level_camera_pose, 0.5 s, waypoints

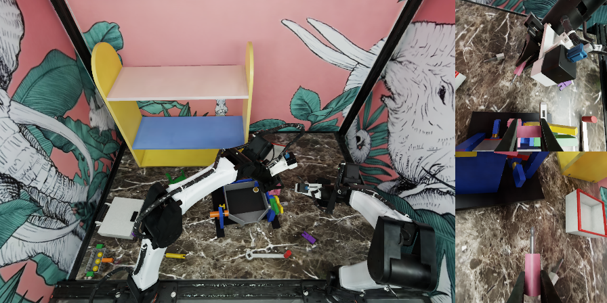R 299 782 447, -52 71 48, 17 -46 87, 14. L 180 682 420, 71 70 6, 19 -12 -97, 22. Camera 878, 0 77 64, 100 0 0
R575695362448571548517454587014 L545671355571570506519488403022

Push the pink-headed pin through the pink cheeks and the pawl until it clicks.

R568688361431558543495437578000 L545669354572569506519489402000
